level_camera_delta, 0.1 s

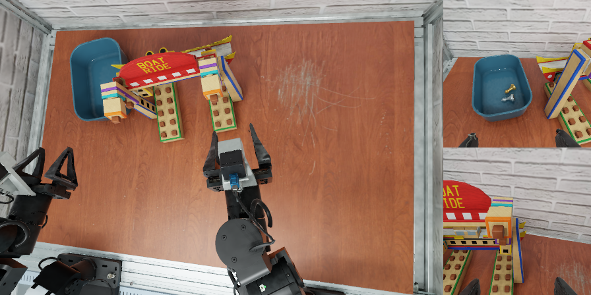R -51 423 63, -17 18 97, 99 2 17, 62. L -433 451 37, 3 34 94, 100 -1 -2, 61. Camera 696, -16 98 10, 99 17 0

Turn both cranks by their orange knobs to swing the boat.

R500500500500500500501 L501503500499502500501
